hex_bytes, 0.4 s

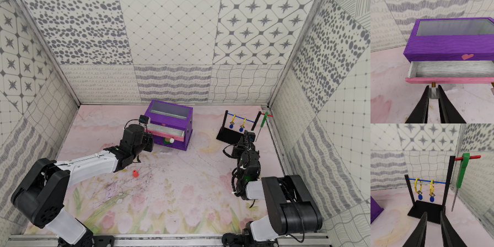R 265 726 497, 22 12 97, 98 -1 -22, 25. L -162 737 529, 21 54 82, 97 2 -26, 17. Camera 884, 0 78 63, 100 -1 0

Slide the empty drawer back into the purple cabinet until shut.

800800800800800800BAC86380189F7FF7F57FBD89
